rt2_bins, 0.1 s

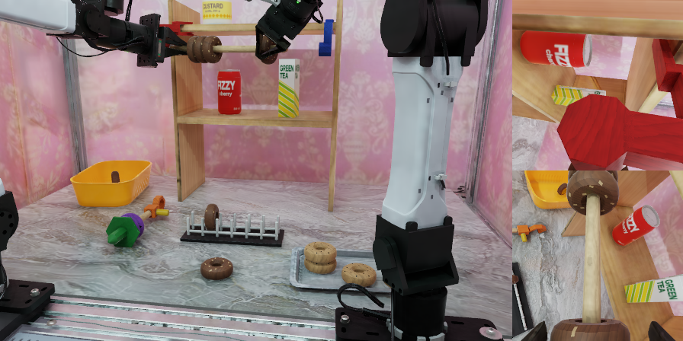R 352 -73 387, 59 54 -60, 80 -31 51, 73. L 427 124 377, 76 -63 -17, 16 -7 98, 13. Camera -508 -185 358, 96 15 -25, 16 -99 0

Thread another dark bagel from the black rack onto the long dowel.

0 120 122 133 128 129 130 56 128 128 128 128 128 128 255
